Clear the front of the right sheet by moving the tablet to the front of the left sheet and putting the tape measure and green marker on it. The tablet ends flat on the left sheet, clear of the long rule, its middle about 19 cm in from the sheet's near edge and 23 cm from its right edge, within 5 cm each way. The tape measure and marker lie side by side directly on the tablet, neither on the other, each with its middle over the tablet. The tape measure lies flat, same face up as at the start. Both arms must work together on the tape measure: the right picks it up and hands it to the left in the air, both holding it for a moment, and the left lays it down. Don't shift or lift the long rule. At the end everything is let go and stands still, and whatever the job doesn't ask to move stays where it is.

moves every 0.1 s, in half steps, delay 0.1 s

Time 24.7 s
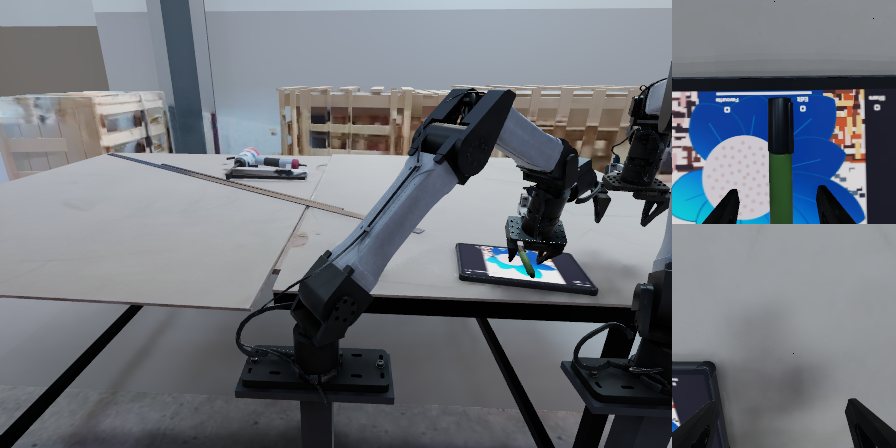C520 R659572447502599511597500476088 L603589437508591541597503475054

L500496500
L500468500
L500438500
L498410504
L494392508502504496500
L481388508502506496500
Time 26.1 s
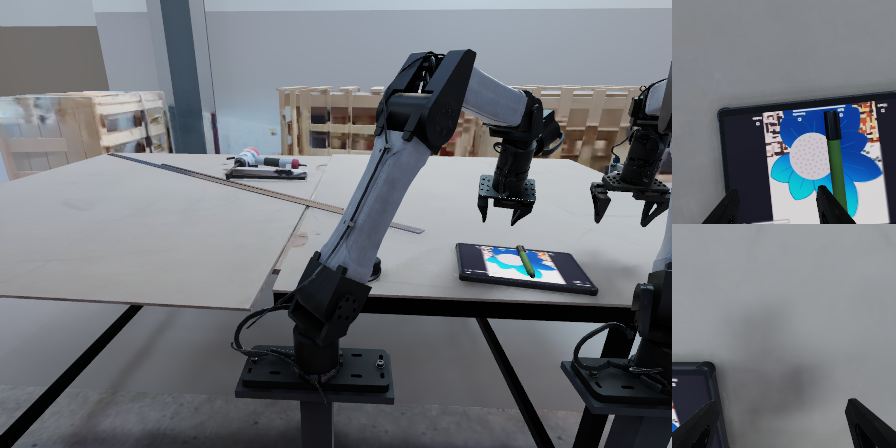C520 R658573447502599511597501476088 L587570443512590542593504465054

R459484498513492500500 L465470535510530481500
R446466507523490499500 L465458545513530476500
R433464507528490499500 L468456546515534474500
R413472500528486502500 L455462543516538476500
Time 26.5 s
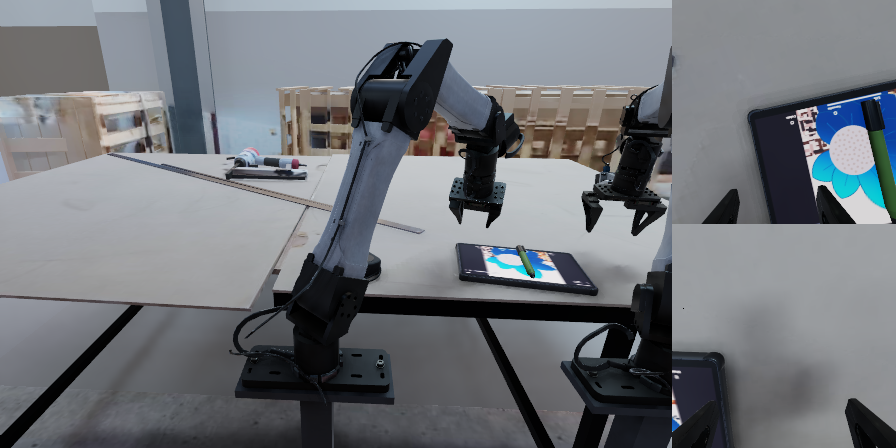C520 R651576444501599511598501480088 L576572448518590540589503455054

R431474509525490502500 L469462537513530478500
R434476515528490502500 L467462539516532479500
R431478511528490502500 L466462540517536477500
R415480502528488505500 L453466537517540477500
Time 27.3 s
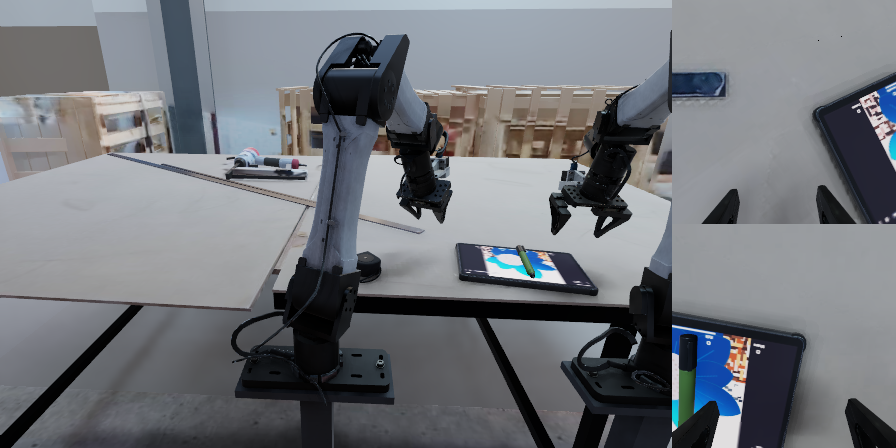C520 R628576441496596527600505495088 L555574460536585538575497434054

R429480506525490505500 L463462531517534480500
R431474511526492506500 L462466530519534482500
R429476513529492507500 L464470528517538480500
R413480503529488507500 L453474532517542480500
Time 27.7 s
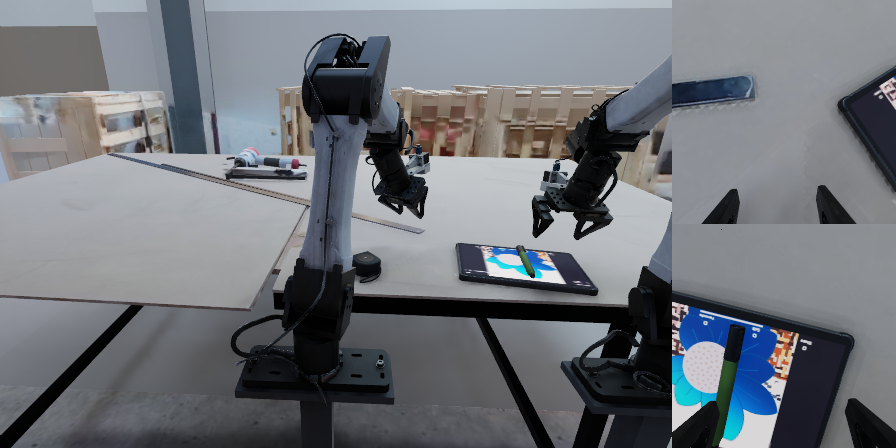C520 R618577439494594533600506501088 L545572465542583537569497428054

R430480504525492508500 L462478530514534483500
R432476510526492506500 L461482531514536483500
R430476510528492508500 L462484530513538481500
R413480503529488507500 L453484535513542481500
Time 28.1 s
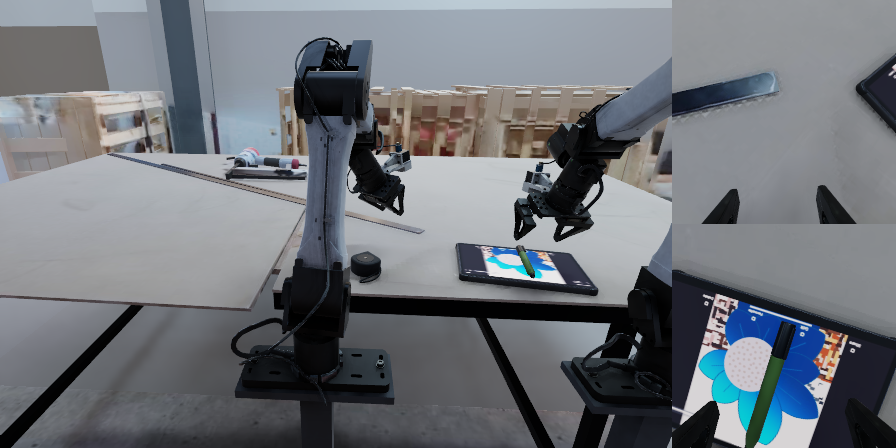C520 R606577438490591539599508508088 L535572471550579535560498420054

R433478505526492506500 L462484527511534482500
R437476509526494506500 L458484522511534482500
R434476512529494507500 L459484519510538481500
R419478506529492507500 L451482529512540480500
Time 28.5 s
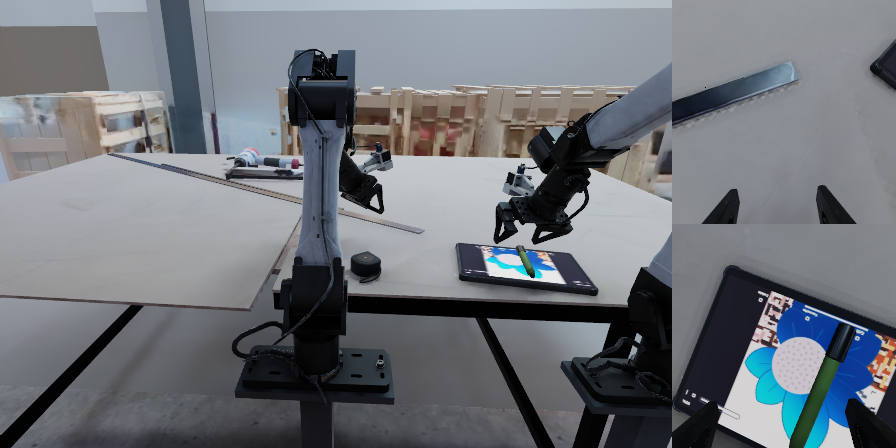C520 R595578436484588545598509516088 L525573477556577531550499413054

R436478508526494506500 L462484520509534479500
R438474511526496506500 L465486509507530481500
R432474510529496507500 L476486502506530479500
R415474504532492507500 L475482508507530481500
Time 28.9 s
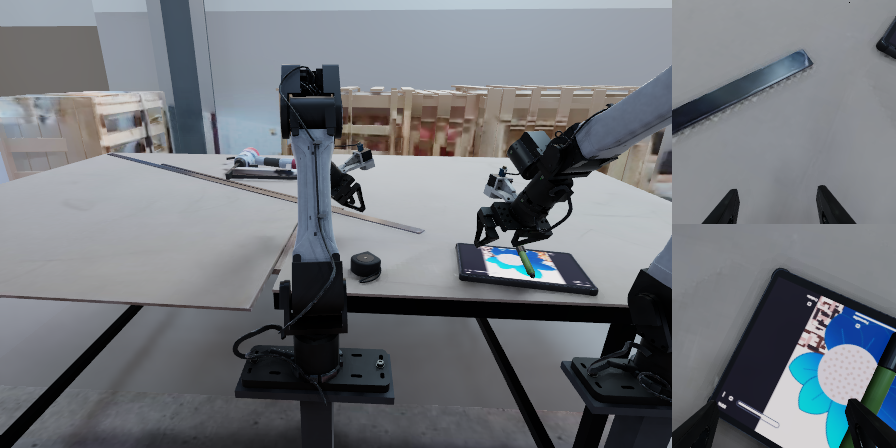C520 R583579434480585550597509523088 L515574482562574526539501408054

R436474508528494508500 L488484502504522480500
R441470514529496509500 L495484491503514482500
R434468515530496511500 L508482485501510483500
R416472506532492510500 L513480491501508483500
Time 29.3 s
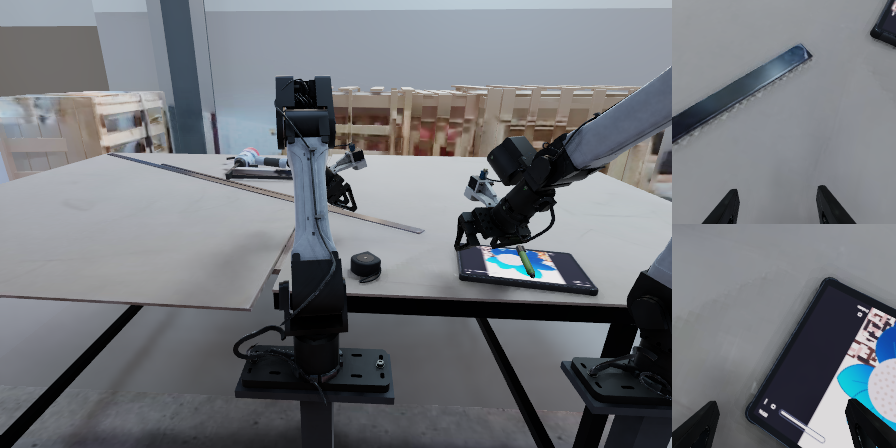C520 R571579432475579556595508531088 L511574484565573522530502405054

R434476506526494509500 L513480494503506485500
R437480509523498509500 L513480497503504485500
R434484509523498509500 L512482498502504487500
R416486503526494509500 L508486501501502489500
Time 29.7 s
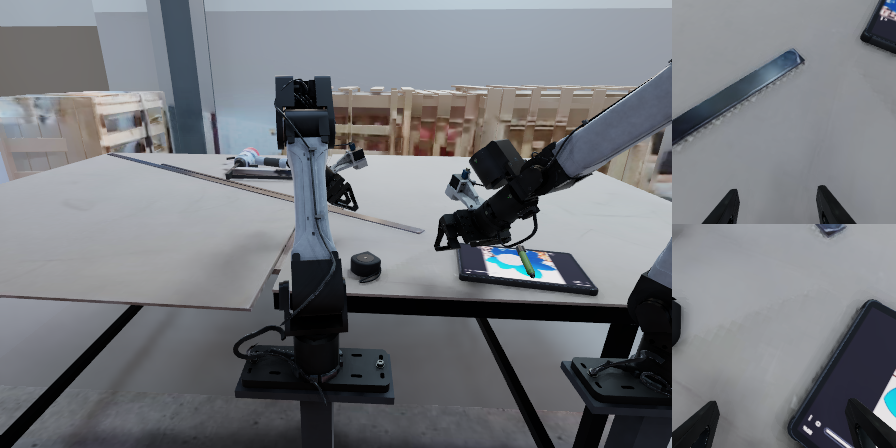C520 R560578431470574560592506538088 L513573483568570521528501404054

R436484505523496509500 L504490502501500492500
R438480508525496510500 L500496503
R431478509526496512500
R412482501528492511500 L497504500
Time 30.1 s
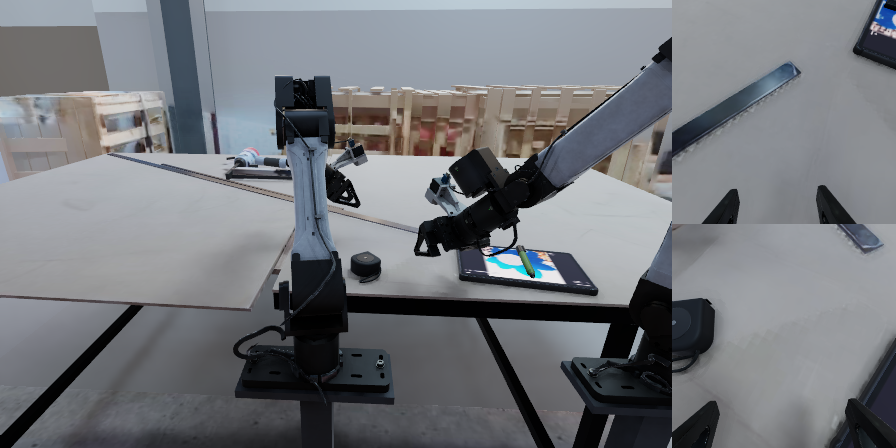C520 R550579430466570563590505543088 L514571483571567521527501404054

R433480502522494510500 L498506501
R434472509524496513500 L500506500
R434462515526498515500 L500506500
R425466511526496515500
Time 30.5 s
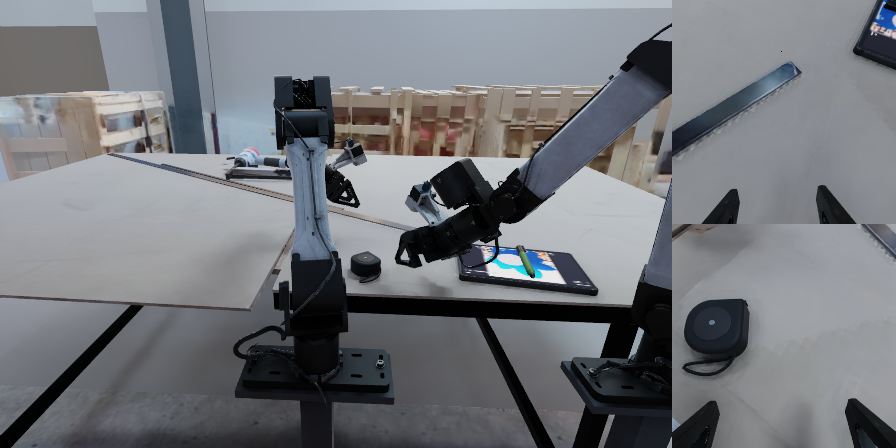C520 R540582427462566565587502549088 L513571483571567521528501404054

R426464508524494516500
R445458515521498516500
R452456517520498514500
R456456516519498513500 L500504497
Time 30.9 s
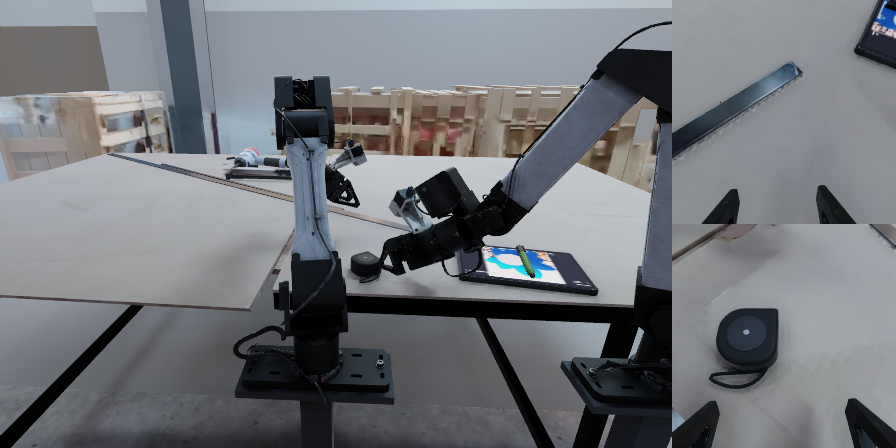C520 R532583426458562567585500553088 L513571484571567521528502404054

R457462511519498513500 L500504497
R461466510518498511500
R464468510515498511500
R465466511515498511500
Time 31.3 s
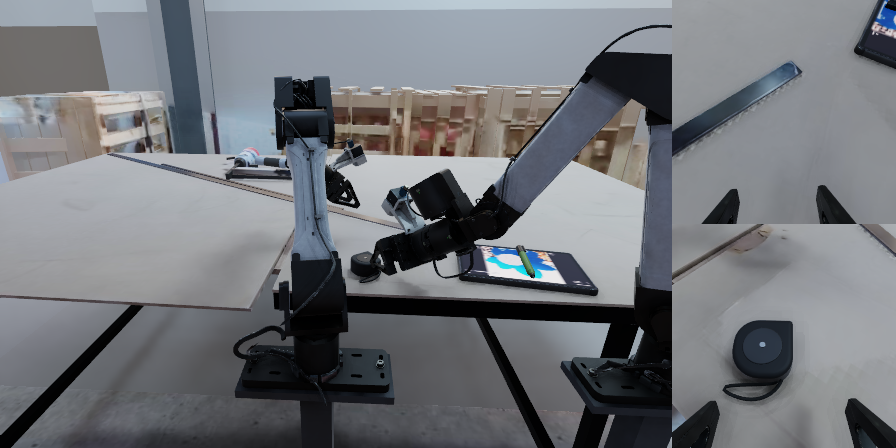C520 R527582426456558568584499555088 L513571483571567521528501404054

R464464510515498511500
R465466509515498511500
R474466509513500510500
R479466510511500509500
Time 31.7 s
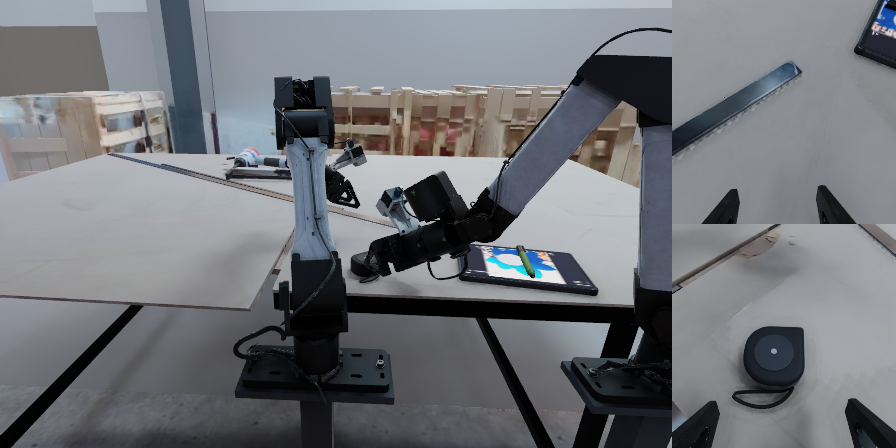C520 R525582426455557569583499556088 L513572483571567521528501404054

R483466511511500509500
R483466511511500509500
R482468510511500509500
R485472510508500509500
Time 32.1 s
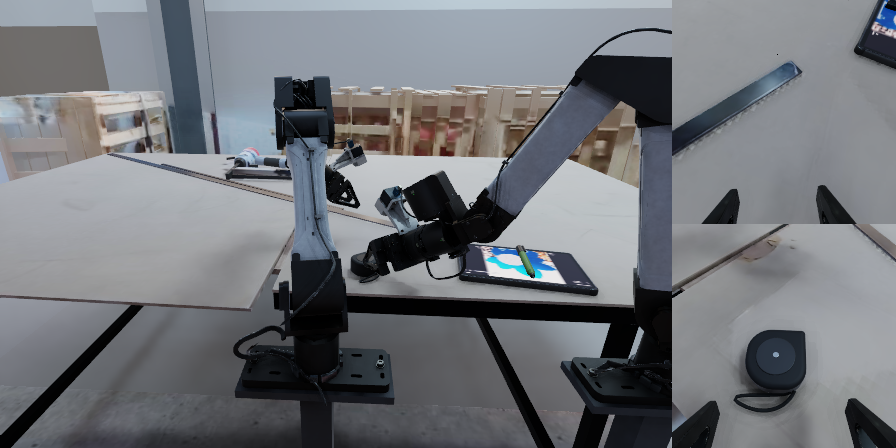C520 R524581427454555570583499556088 L513572483571567521528501404054

R490480506505500506500
R495488504
R500496500
hold
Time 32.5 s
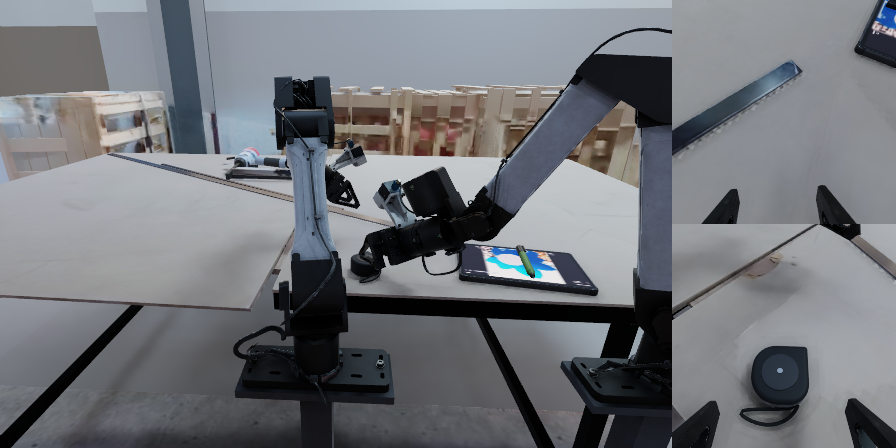C520 R523578428452552571583500556088 L513572483571567521528501404054

hold
R492520506
R488536513
R489540515
R490542516
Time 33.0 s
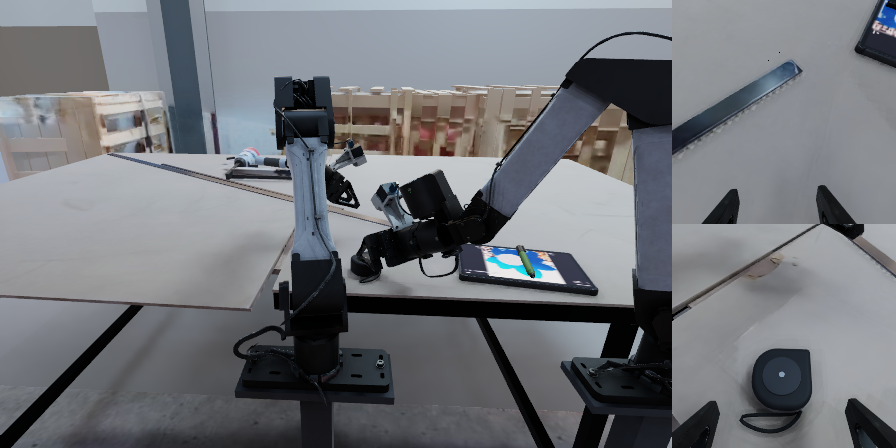C520 R521582429453552571583499556088 L513572483571567521528501404054

R488530520
R485526523
R487526519
R495522515
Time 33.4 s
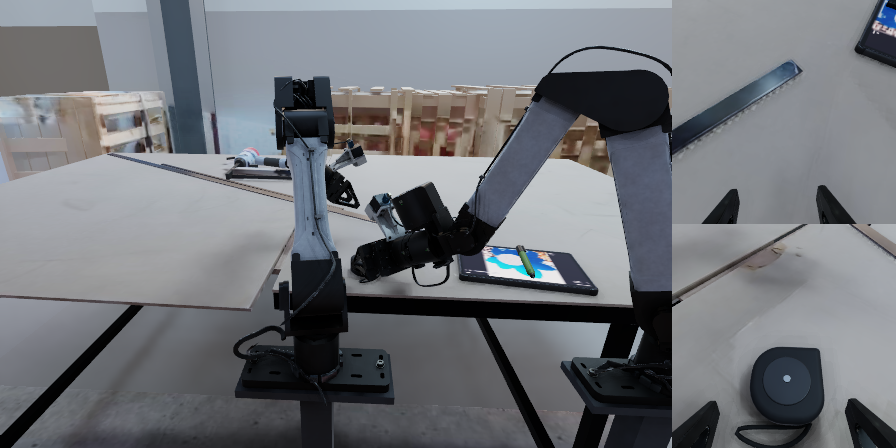C520 R519586431453551572583499556088 L513572483571567521528501404054

R496520514
R493516514
R492518515
R492520515
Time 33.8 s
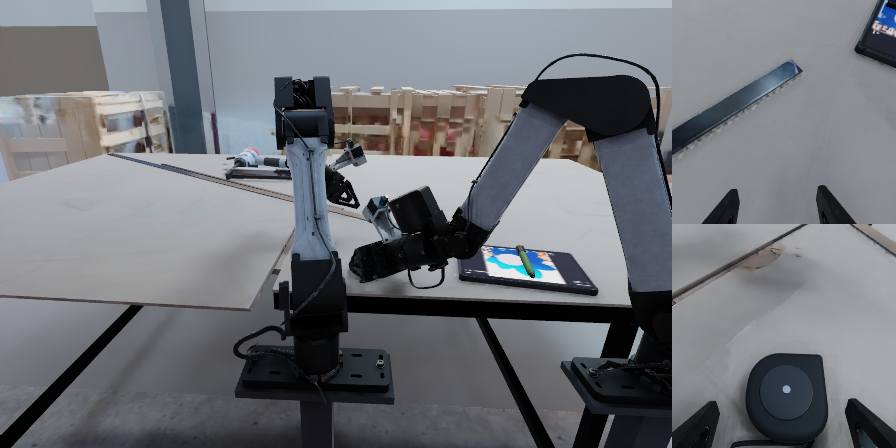C520 R518587433453551572583499555088 L513572483571567521528501404054

R495520512
R499518508
R503516503
R504514502
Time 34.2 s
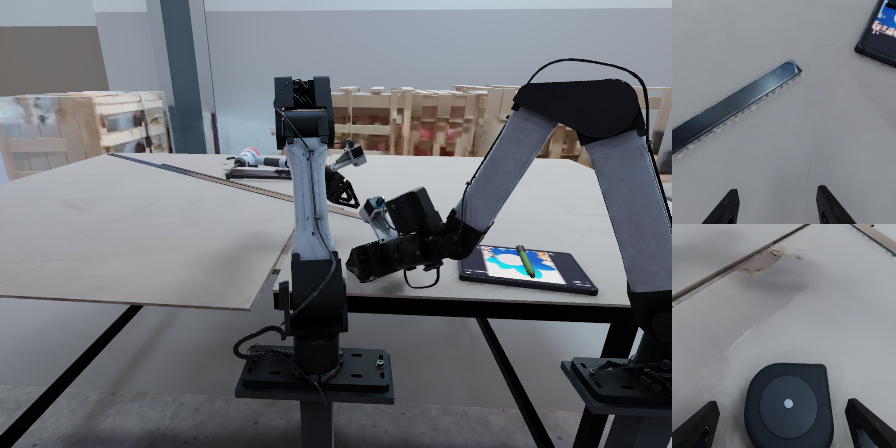C520 R516587434452550572583499555088 L513572483571567521528501404054

R504516502
R504516502
R503514500
R502510499
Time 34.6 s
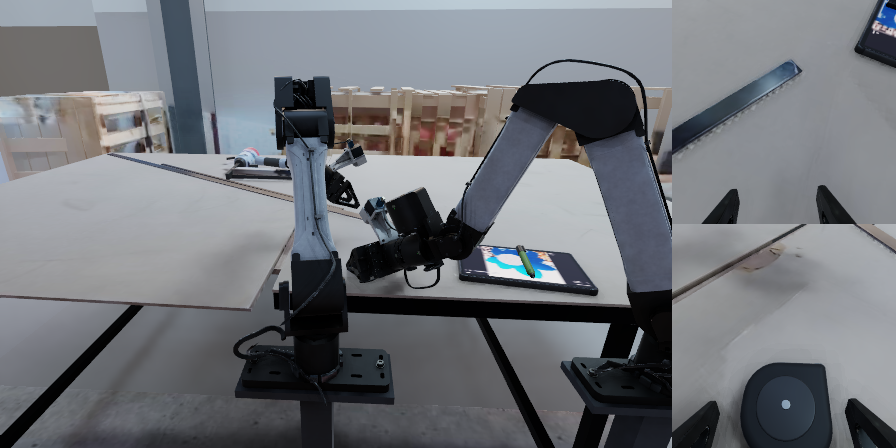C520 R517589435452551571583499556088 L513572483571567521528501404054

R500504497
hold
hold
hold
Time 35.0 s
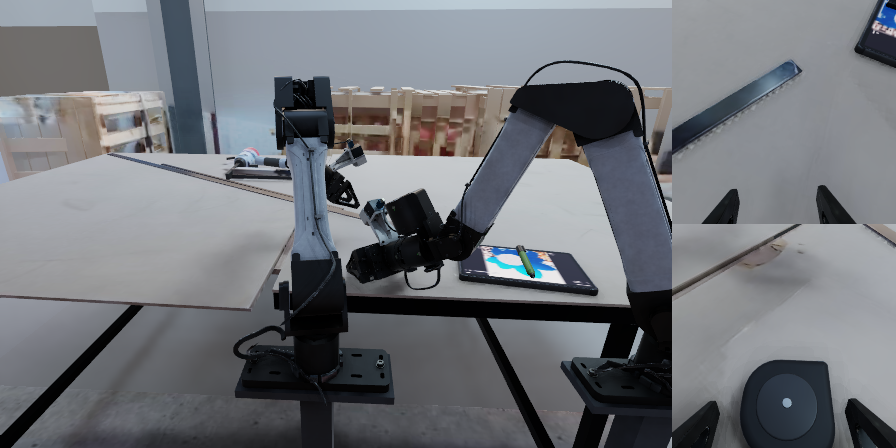C520 R516589434452551571583500556088 L513572483571567521528501404054

R501500502500502500460 L500500500501500502530
R500498500500500500460 L500500500501500502530
R500498500500500500460 L500498500501500502516
R499498498500500500460 L498494504
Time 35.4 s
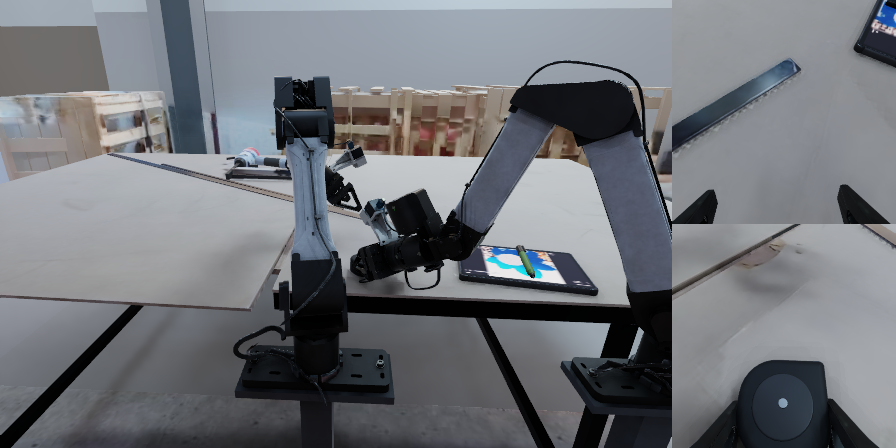C520 R517589435452551571583500556058 L513572483571568521528500404084

R499498498500500500460 L498494504
R499498498500500500460 L498494504
R499472498 L500494503
R499446498 L500494503
R500418500 L500494503
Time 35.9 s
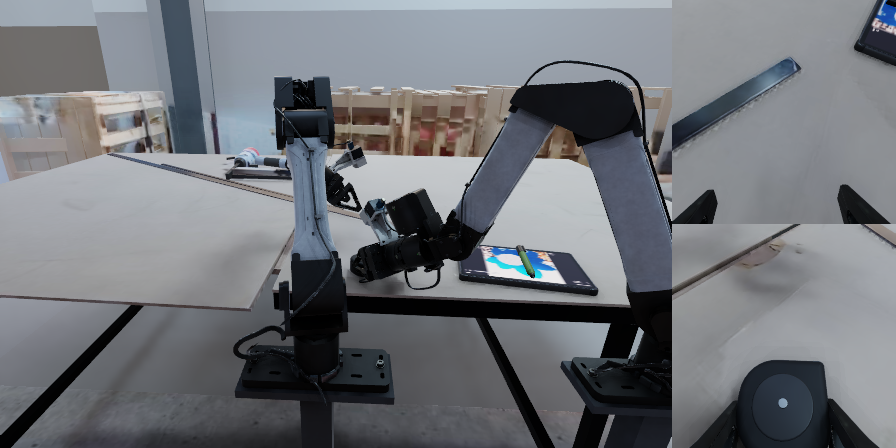C520 R517589435453552571583499556058 L513573483570568521528500404084

R498390501 L500494503
R494370505505500506490 L500494503
R499366508506496508490 L500494503
R509374508504490505490 L500494503
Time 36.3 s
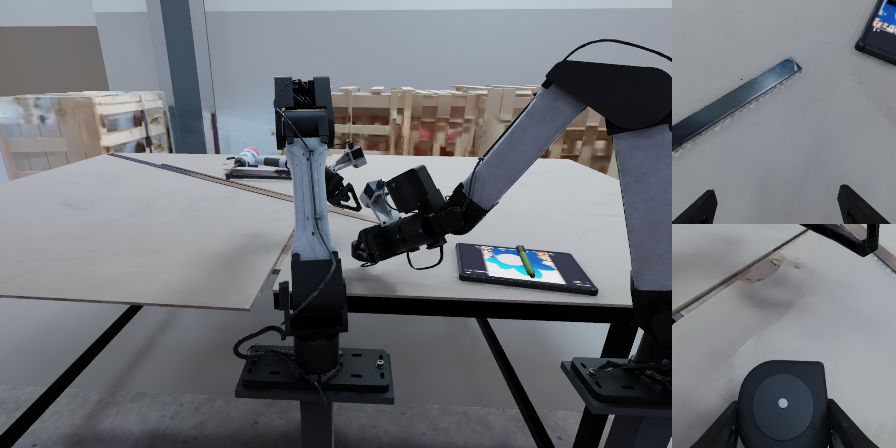C520 R517575434452553570582499557058 L513572483570568521528500404084

R518386506503488503490 L500494503
R536410511503474503490 L500494503
R547430512503462503490 L500494503
R559456513503452503490 L501494502
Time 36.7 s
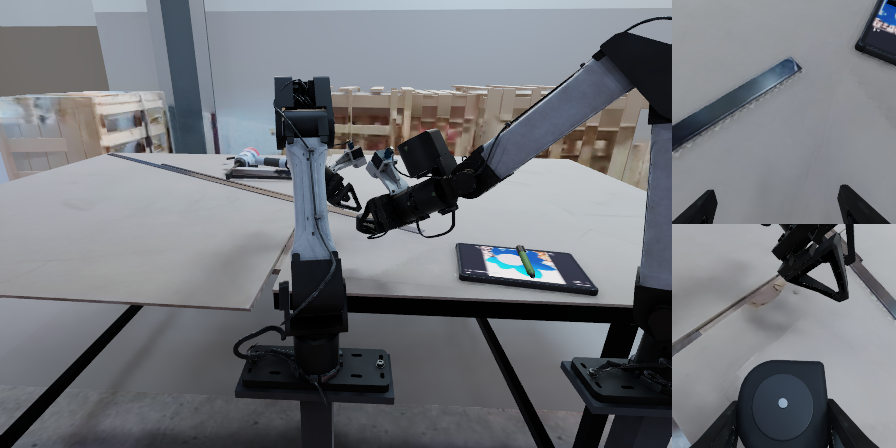C520 R521564437448553567579500562058 L513572483570568521528500404084

R559478505504444502490 L501494502
R552492493503436503490 L500496500
R544492486504432505490 L498496501
R541486483506430508490
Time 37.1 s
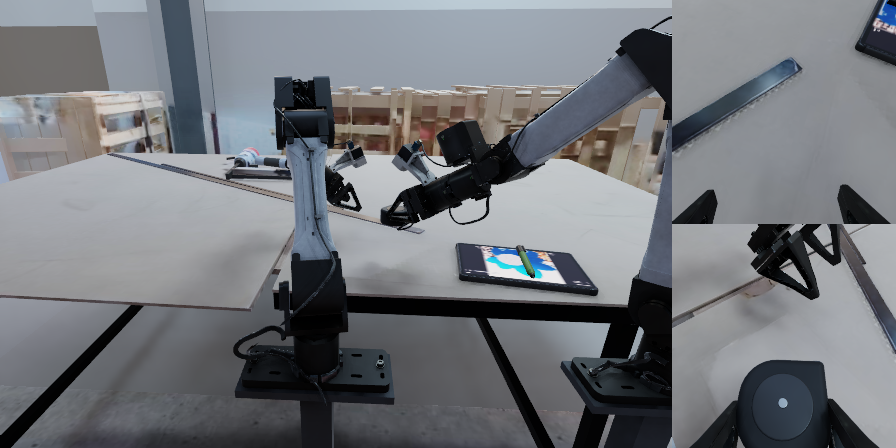C520 R534564443437555554566501575058 L513572483570568521528501404084

R540486485506430508490
R538488486506430508490
R539488490506428508490
R541492486505428509490 L516496479499506493500
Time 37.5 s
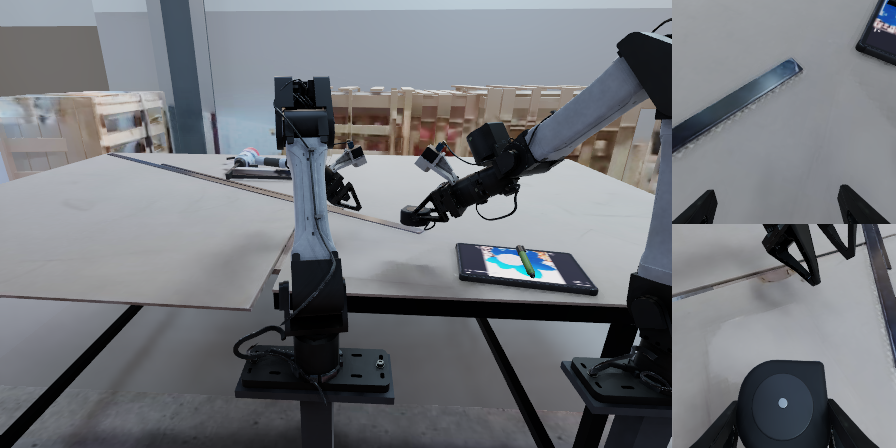C520 R546565447423554534541501591058 L513572483570568521528501404084

R544494481502428509490 L529496457501512486500
R528510471499442508490 L545494433502518480500
R513522460498454510490 L556490421504522473500
R502530453495466510490 L564488424505524469500
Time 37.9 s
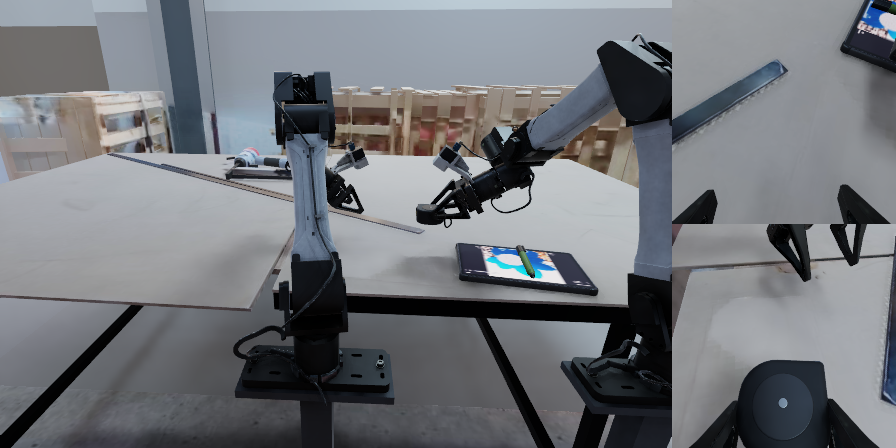C520 R554567451418554518521499598058 L515572477573566518525499403084

R493514461493476511490 L570486425507526468500
R492494475496484511490 L570486422506526466500
R490478482499488511490 L569486420506524466500
R490474488499492511490 L564486421506524466500
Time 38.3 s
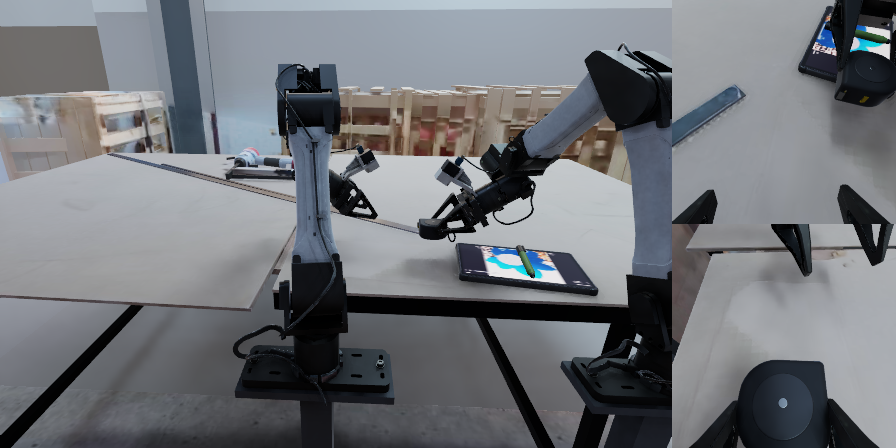C520 R554573446417555509511500599058 L524571466582557510514498401084

R491476487496494511490 L560484428507522468500
R491478487496494511490 L552486437504518471500
R492480488495494510490 L546488445504516473500
R495484494498496507490 L535488457502512477500
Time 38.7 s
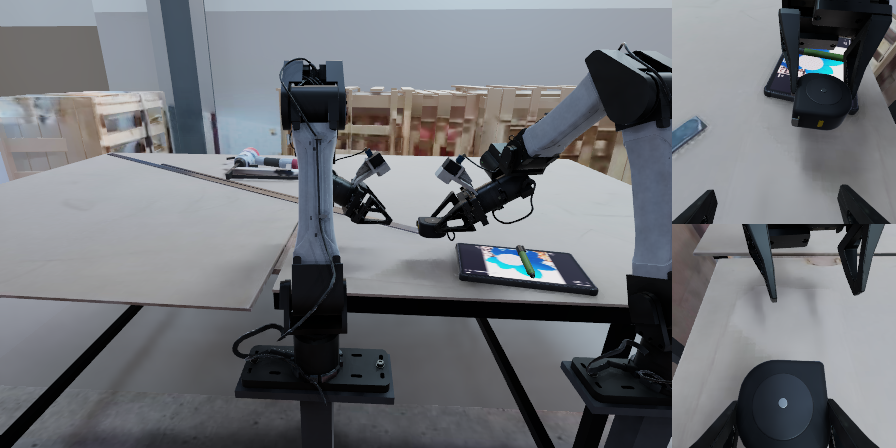C520 R553571445415552506508501600058 L532570455589546502503499400084

R496490495 L531490463502510480500
R500496497 L527492464500508482500
L525492465499508483500
L524492469498508486500
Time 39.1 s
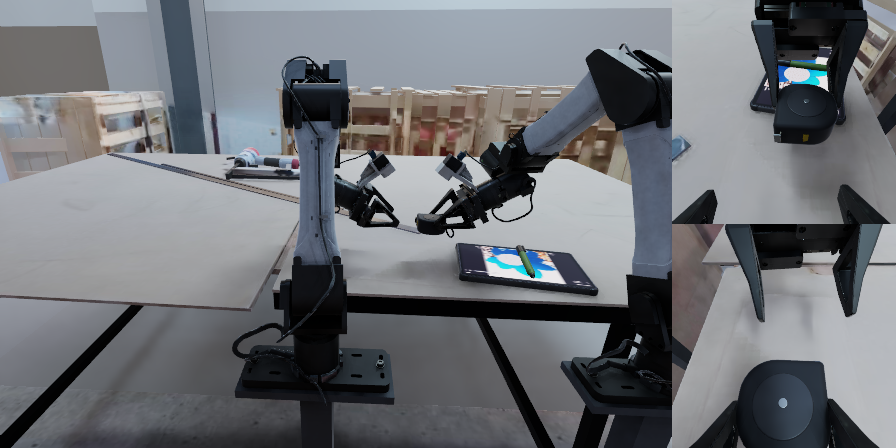C520 R553570445414550505507502600058 L534569452591542500499501400084

L522494471498508486500
L521494469495506485500
L521496466494506487500
L517496470494506487500
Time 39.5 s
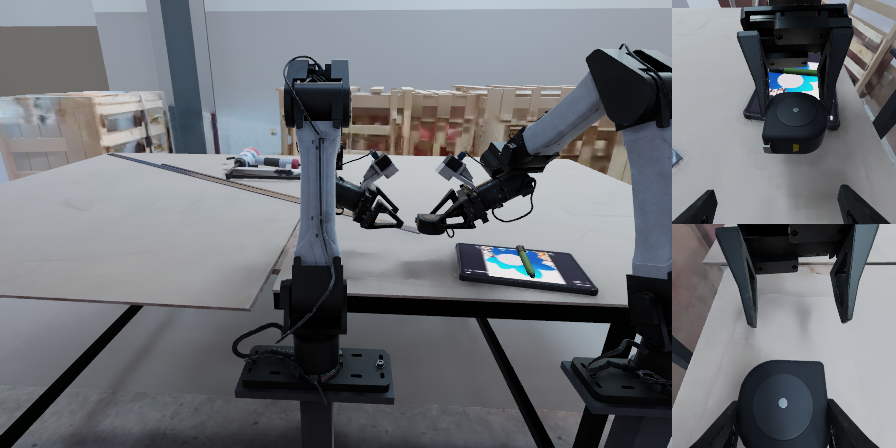C520 R553570445414550505507502600058 L536569449592539498496503400084

L515496477495504488500
L512496480494502490500
L510498481492502491500
L510498481494502492500
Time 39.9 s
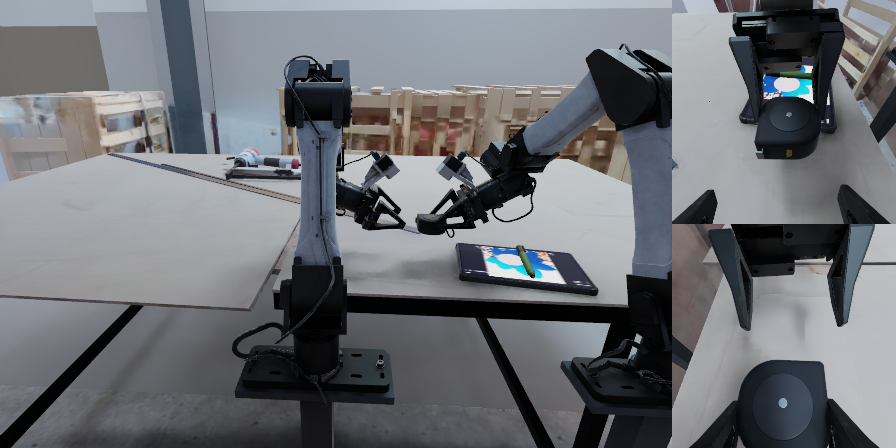C520 R553570445414550505507502600058 L537569448593538497495503400084

L509496482494502492500
L508498485494502492500
L505498490496500495500
L502498493
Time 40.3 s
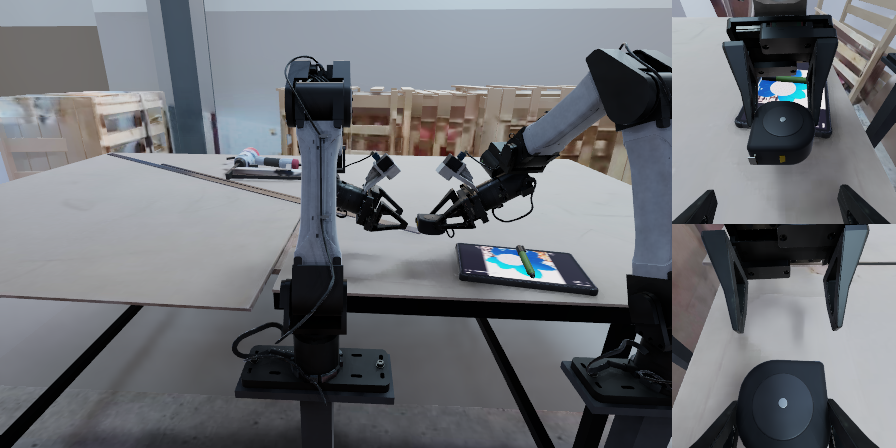C520 R553570445414550505507502600058 L538569447594535496494502400084

L500500494
hold
hold
hold
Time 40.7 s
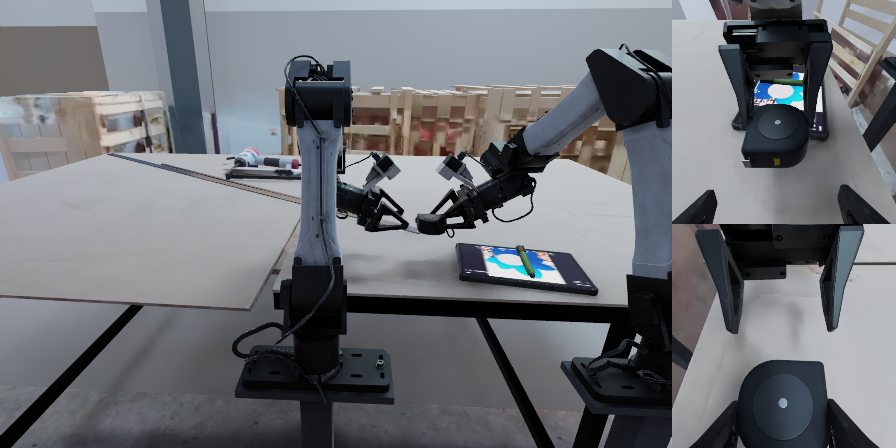C520 R553570445414550505507502600058 L538568446594534495494501400084

hold
hold
L520506499
L536512499
L536512499
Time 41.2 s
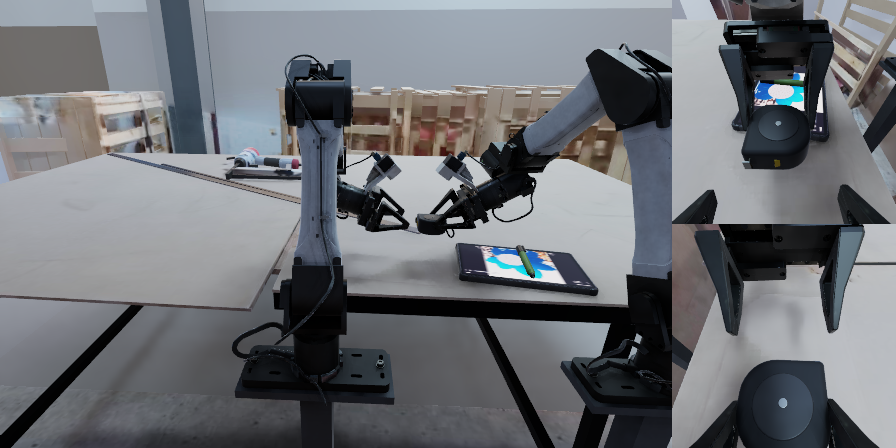C520 R553570445414550505507502600058 L541569445594534495494500400084

L534508506
L526506512
L525504510
L522504510
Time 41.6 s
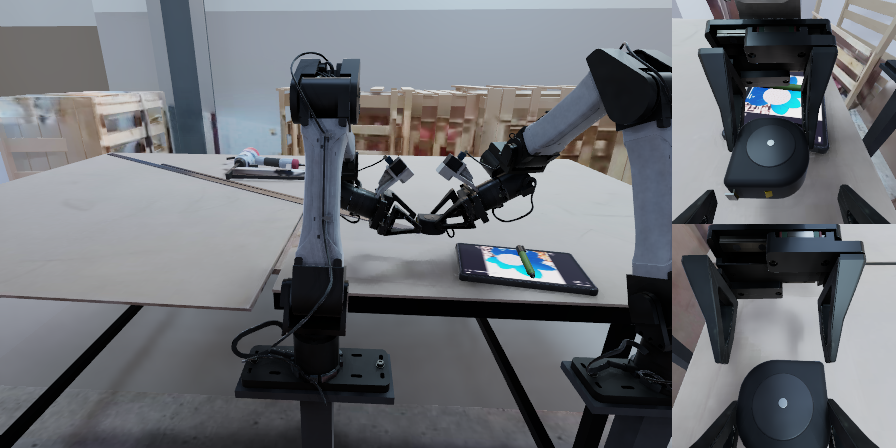C520 R553570445414550505507502600058 L546570444594534494494500400084

L519504510
L516504510
L516502510
L518502509
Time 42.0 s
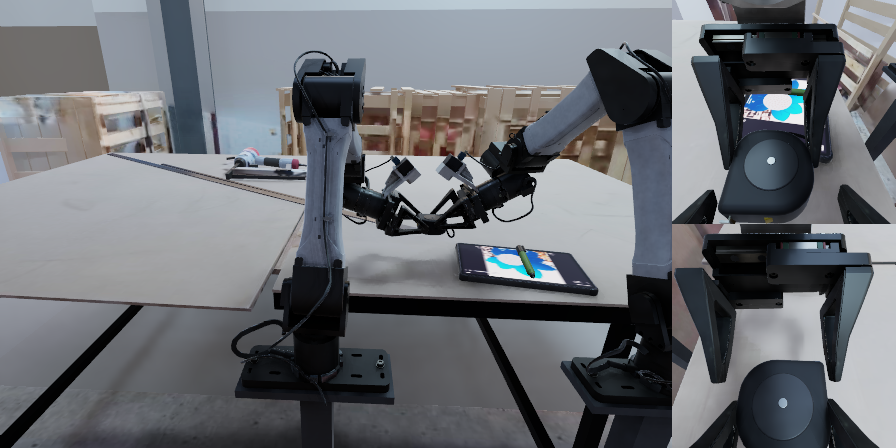C520 R553570445414551505507502600058 L549570444594534494494500400084

L513502510
L506504508
L501506510
L498506510
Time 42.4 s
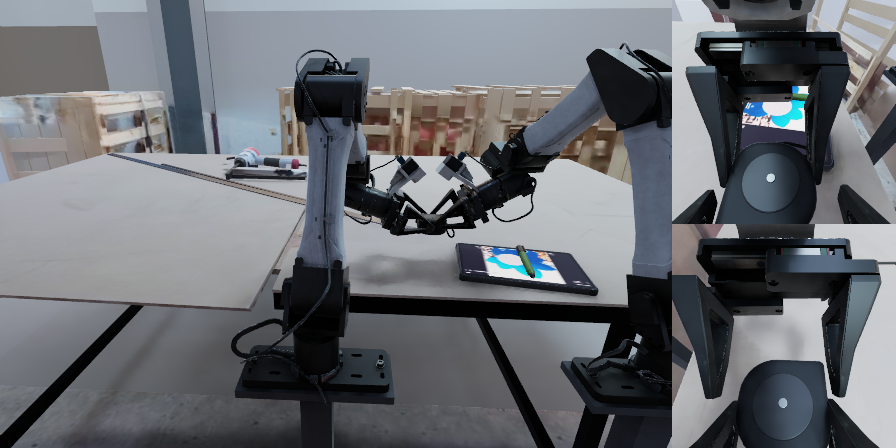C520 R553570445414551505507502600058 L551570444594533494494499400084

L497506508
L497506508
L497506505
L497506505
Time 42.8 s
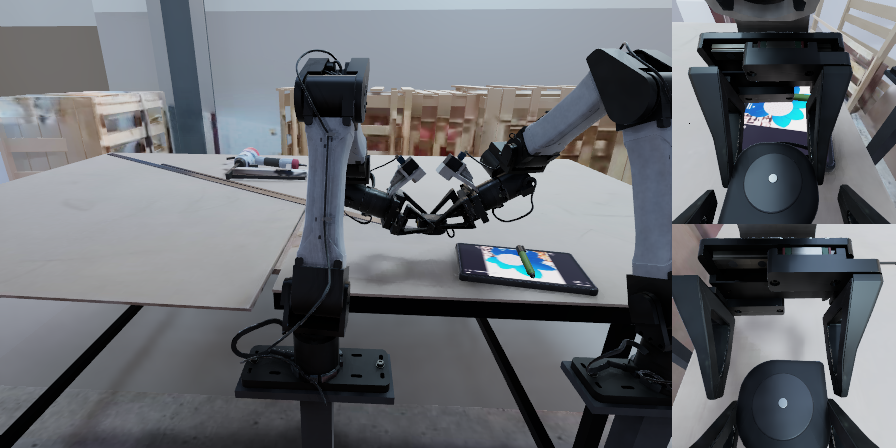C520 R553570445414551505507502600058 L551570444594533494494500400084

L497506505
L497504503
L498502501
hold
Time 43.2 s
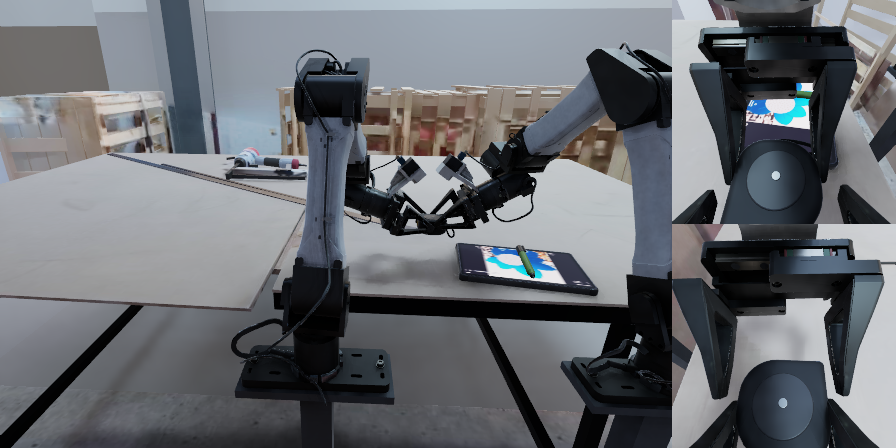C520 R553570445414551505507502600058 L551570445594534495495501400084

hold
hold
L500500500499500498460
L500500500499500498460
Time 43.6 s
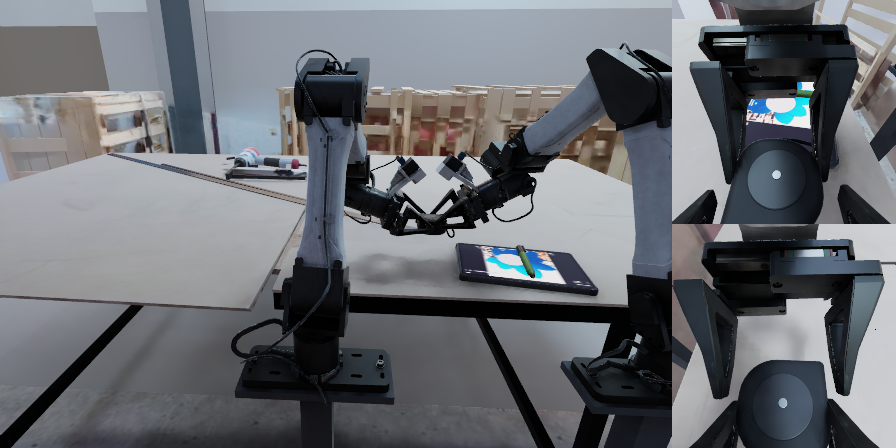C520 R553570445414551505507502600058 L551570445594535495495501400066

L500500500499502498460
L502500499499502498460
L502500499499502498460
L500500500499502498460
